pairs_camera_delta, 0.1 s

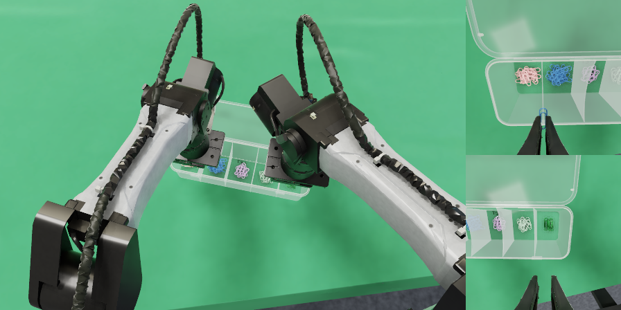R 106 33 708, 4 25 97, 98 17 -9, 15. L -66 7 769, 3 30 95, 97 20 -10, 7. Camera 797, 0 -41 -91

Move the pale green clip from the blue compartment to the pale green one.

R: position x=+10 y=+6 z=-16 rotation rx=+0.0 ry=-0.1 rz=+0.2 grip=+2 | L: position x=+12 y=-8 z=-7 rotation rx=+2.0 ry=-0.3 rz=-0.9 grip=-7
